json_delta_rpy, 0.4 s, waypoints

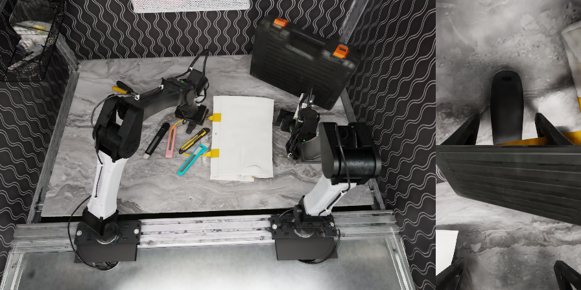R 393 -329 66, 90 -10 -43, -18 -97 -16, 95. L 415 39 17, 22 -10 -97, -39 -92 0, 62. Camera -163 -41 885, 47 -1 -88, -3 -100 -1

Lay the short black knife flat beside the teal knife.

{"left": {"position": {"x": -1.3, "y": 0.5, "z": 5.0}, "grip": 0.20}}
